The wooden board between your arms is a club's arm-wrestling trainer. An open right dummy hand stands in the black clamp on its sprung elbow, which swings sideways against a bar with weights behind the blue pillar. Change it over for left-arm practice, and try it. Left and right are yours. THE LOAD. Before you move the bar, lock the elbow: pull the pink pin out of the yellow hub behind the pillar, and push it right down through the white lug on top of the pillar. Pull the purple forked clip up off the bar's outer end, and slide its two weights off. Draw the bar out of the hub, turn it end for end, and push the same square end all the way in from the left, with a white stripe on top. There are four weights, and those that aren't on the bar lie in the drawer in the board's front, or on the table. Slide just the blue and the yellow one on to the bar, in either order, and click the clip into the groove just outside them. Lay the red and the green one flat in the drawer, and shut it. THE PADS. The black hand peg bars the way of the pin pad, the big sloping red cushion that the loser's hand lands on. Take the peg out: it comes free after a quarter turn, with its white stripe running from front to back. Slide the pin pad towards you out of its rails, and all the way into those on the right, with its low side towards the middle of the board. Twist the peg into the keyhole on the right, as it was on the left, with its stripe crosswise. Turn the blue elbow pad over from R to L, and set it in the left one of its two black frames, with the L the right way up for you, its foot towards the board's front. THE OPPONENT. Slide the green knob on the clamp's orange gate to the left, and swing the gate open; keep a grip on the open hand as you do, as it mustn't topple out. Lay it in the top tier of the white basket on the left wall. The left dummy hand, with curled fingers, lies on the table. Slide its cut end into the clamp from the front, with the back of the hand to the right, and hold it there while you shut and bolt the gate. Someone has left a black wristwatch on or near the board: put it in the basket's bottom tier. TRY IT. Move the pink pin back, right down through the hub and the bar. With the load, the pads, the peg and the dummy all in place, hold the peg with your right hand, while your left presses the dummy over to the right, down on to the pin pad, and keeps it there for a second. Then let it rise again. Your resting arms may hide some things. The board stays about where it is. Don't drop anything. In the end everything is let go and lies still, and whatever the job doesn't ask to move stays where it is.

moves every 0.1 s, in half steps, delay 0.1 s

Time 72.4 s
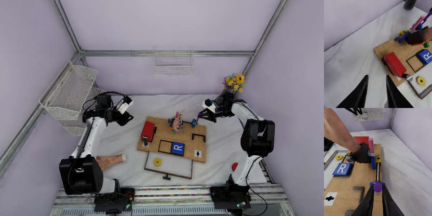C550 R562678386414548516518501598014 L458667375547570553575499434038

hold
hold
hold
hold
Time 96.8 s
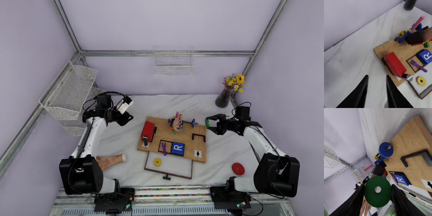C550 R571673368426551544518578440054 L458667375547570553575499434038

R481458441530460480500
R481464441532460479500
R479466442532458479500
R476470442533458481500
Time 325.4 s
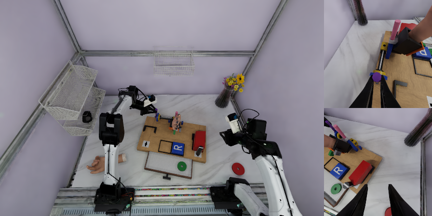C550 R588666349476570567594501533041 L494684398585552504504501400015

L497468500497500493490
L500472500497502490490
L502476499497502490490
L503480500498502488490
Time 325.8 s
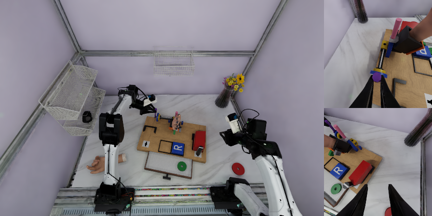C550 R588666349476570567594501533041 L493684398584555504505500400015

L504480499498502488490
L504482499498502488490
L504484499498502488490
L504484499498502488490
L506484498498502488490
L506484498500502487490
L506484498499502486490
L506482498497502487490
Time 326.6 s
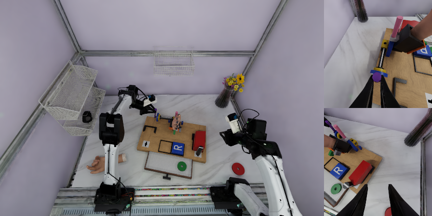C550 R588666349476570567594501533041 L493685399583555504505501400015

L506478498497502487490
L506478498497502487490
L507478497498502488490
L507478497498502488490
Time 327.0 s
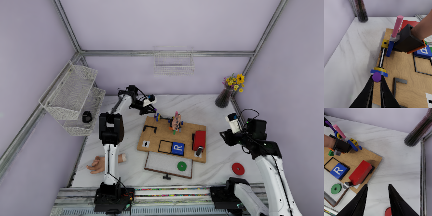C550 R588666349476570567594501533041 L493685399584554504505500400015

L509482498501502492490
L506486498501502494490
L504492499
L501496502
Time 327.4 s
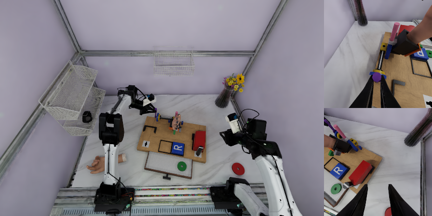C550 R588666349476570567594501533041 L494683398586550503504498400015

L499498506
L498500507
L498500507
L499500506
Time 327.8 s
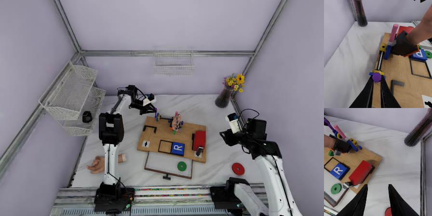C550 R588666349476570567594501533041 L494682398587550502504498400015

L499502506
L498502504
L498502501
L498504501
L498504501
L498504501
L500506503
L501508502
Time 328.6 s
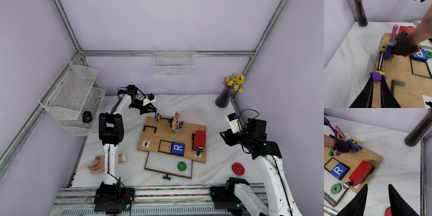C550 R588666349476570567594501533041 L494682398587550503504499400015

L501508502
L500510500
L500514500
L500516497
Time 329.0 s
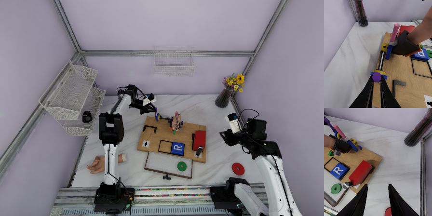C550 R588666349476570567594501533041 L494682399586550504504500400015

L500520497
L499524496
L499524496
L499520496
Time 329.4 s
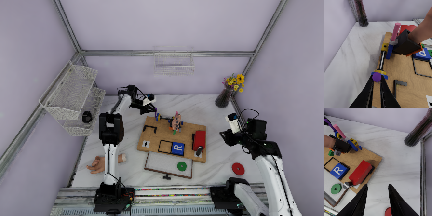C550 R588666349476570567594501533041 L494683399586550504504501400015

L499520496
L499518496
L499518496
L499518496
L500516497
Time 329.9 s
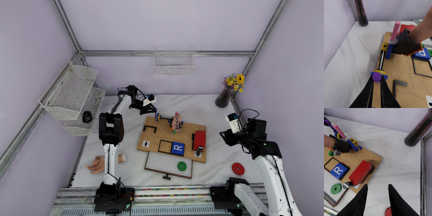C550 R588666349476570567594501533041 L494684399586550504504500400015

L500508500
L499508498
L499508498
L500508500
L500508500
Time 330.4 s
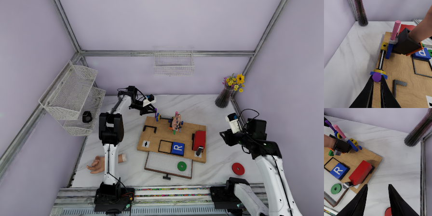C550 R588666349476570567594501533041 L494684398587550504504500400015

L500508500
L500508500
L502508499
L502508499
L500508500
L500506500
L502510499
L500514500
L500518500
L502520499
L502524499
L503528497
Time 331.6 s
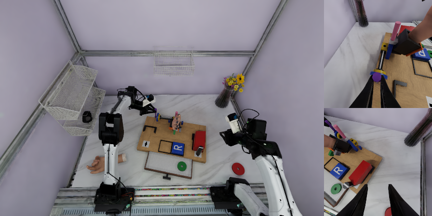C550 R588666349476570567594501533041 L493684399588548504505499400015

L503528497
L503528497501500507490
L504526499501502507490
L504528499501502507490
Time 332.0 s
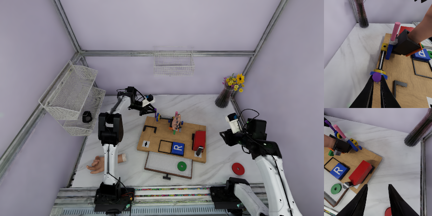C550 R588666349476570567594501533041 L493684398588547504505499400015

L504526499499502508490
L504526499499502508490
L504526499499502508490
L504526499499502508490
L504526499499502508490
L504526499499502508490
L504526499499502508490
L504526499499502508490
L504526499499502508490
L504520499499502508490
L504512499499502508490
L504504499499502508490
L504496499499502508490
L503490497
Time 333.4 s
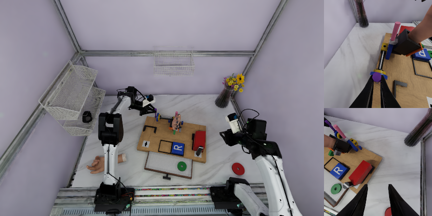C550 R588666349476570567594501533041 L493684398588548504505499400015

L502482499
L500478497
L499472498
L499472498
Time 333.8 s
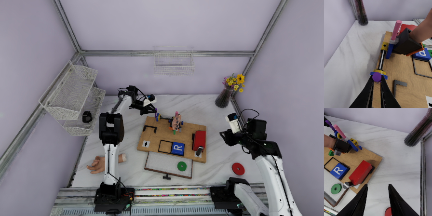C550 R588666349476570567594501533041 L494684399586551504505499400015

L497470500
L497474500
L497476500
L497480500
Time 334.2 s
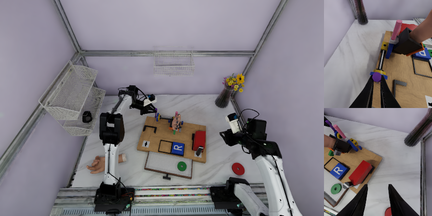C550 R588666349476570567594501533041 L494684399585552503505499400015

L497482500
L497484500
L499488498
L497488497
L497488497
L497488497
L497488497
L497488497
L497488497
L497488497
L497488497
L500488497
L502488496
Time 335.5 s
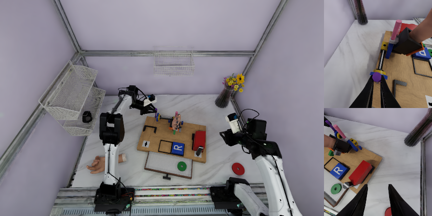C550 R588666349476570567594501533041 L494684399586552503504499400015

L502488499
L502488499
L502488499
L502490499
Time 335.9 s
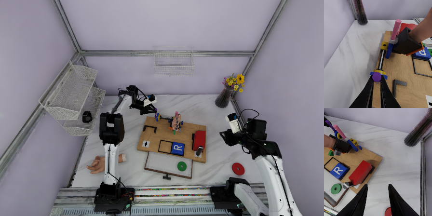C550 R588666349476570567594501533041 L494684398586552503504500400015

L502490499
L500490497
L500492497
L500494497
L500498497
L502502499
L502504499
L502508499
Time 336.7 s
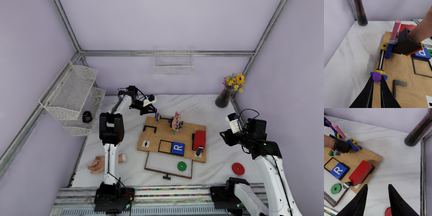C550 R588666349476570567594501533041 L494684398587550503504499400015

L500510500
L500510500
L500510500
L500510500
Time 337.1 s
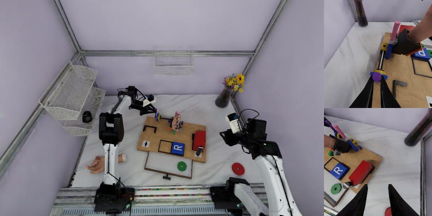C550 R588666349476570567594501533041 L494684398587549503504500400015

L500510500
L500510500
L500510500
L500510500
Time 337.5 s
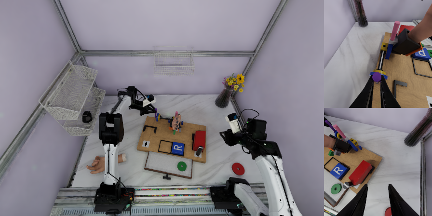C550 R588666349476570567594501533041 L494684398587549503504500400015

L500510500
L500510500
L500510500
L499510498
